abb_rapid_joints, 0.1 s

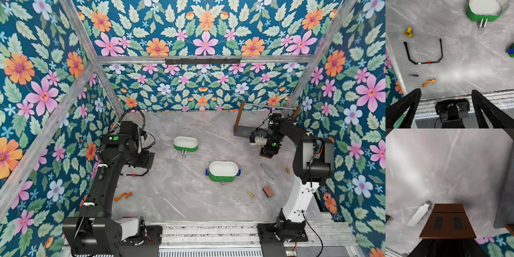R joints -5 114 86 -60 -1 -73, 378 -339 61, 2 0 -100, 93 -38 2, 31. L joints 0 73 73 -75 3 9, 251 294 206, 25 -5 -97, -18 -98 0, 88. Camera -114 71 888, 63 0 -78, -2 -100 -1
T_ROB_R: MoveAbsJ [-5.3,113.8,85.6,-59.8,-0.9,-73.0], vmax, fine, tool0;
T_ROB_R: g_MoveTo 31.3;
T_ROB_L: MoveAbsJ [-0.2,73.1,73.1,-75.2,2.9,9.0], vmax, fine, tool0;
T_ROB_L: g_MoveTo 88.0;

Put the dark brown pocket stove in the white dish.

T_ROB_R: MoveAbsJ [-5.4,114.0,85.1,-60.4,-0.5,-73.0], vmax, fine, tool0;
T_ROB_R: g_MoveTo 54.7;
T_ROB_L: g_MoveTo 87.6;
